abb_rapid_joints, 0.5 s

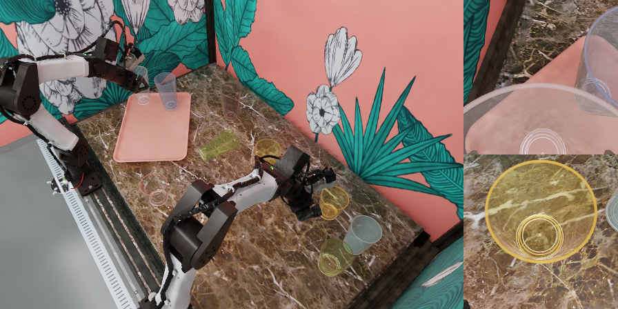R joints 10 111 79 -21 25 27, 498 -294 101, 60 -32 -73, -45 -89 2, 91. L joints 30 76 50 -20 10 12, 333 462 137, 66 18 -73, 25 -97 -1, 79. Camera 39 -508 873, 38 50 -78, 79 -61 0
T_ROB_R: MoveAbsJ [9.6,111.0,79.5,-21.3,24.5,26.8], vmax, fine, tool0;
T_ROB_R: g_MoveTo 90.5;
T_ROB_L: MoveAbsJ [30.1,76.0,49.5,-20.1,10.3,11.8], vmax, fine, tool0;
T_ROB_L: g_MoveTo 79.0;

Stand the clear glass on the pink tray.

T_ROB_R: MoveAbsJ [9.3,110.9,80.6,-20.7,24.9,26.7], vmax, fine, tool0;
T_ROB_R: g_MoveTo 92.0;
T_ROB_L: MoveAbsJ [30.5,76.6,49.0,-18.3,10.8,11.8], vmax, fine, tool0;
T_ROB_L: g_MoveTo 62.4;
